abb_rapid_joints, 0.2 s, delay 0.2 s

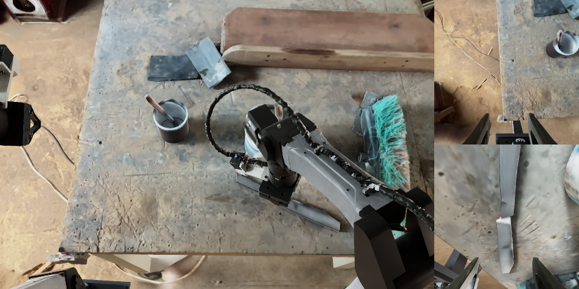R joints 31 101 70 -67 5 -36, 247 -149 73, -7 -15 -99, 92 -39 0, 58. L joints 13 77 98 -86 6 13, 268 325 311, 44 0 -90, -1 -100 -1, 42. Camera 5 -17 864, 40 2 -92, 5 -100 0
T_ROB_R: MoveAbsJ [30.7,100.9,70.2,-67.0,5.2,-35.7], vmax, fine, tool0;
T_ROB_R: g_MoveTo 58.5;
T_ROB_L: MoveAbsJ [13.3,77.0,98.4,-85.8,5.7,12.5], vmax, fine, tool0;
T_ROB_L: g_MoveTo 42.3;

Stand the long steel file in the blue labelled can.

T_ROB_R: MoveAbsJ [30.7,100.9,70.2,-67.1,5.2,-35.7], vmax, fine, tool0;
T_ROB_R: g_MoveTo 59.0;
T_ROB_L: MoveAbsJ [13.2,76.3,98.1,-84.9,6.8,12.5], vmax, fine, tool0;
T_ROB_L: g_MoveTo 43.1;
